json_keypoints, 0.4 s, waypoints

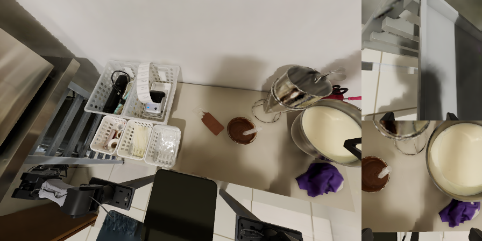R 274 -358 304, 44 -1 -90, -2 -100 0, 92. L 44 919 -281, 53 60 -61, 75 1 66, 50. Camera 181 -21 566, 32 16 -94, 20 -98 -10
{"right": {"points": [221.4, -357.5, 411.9, 275.2, -302.3, 304.2, 272.9, -414.3, 303.9]}, "left": {"points": [-19.3, 847.5, -208.2, 70.1, 919.6, -257.7, 17.7, 918.8, -304.0]}}

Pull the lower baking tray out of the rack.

{"right": {"points": [221.4, -357.5, 411.9, 275.2, -302.3, 304.3, 272.8, -414.3, 303.9]}, "left": {"points": [3.5, 817.4, -233.2, 93.6, 889.3, -281.8, 41.3, 888.6, -328.8]}}
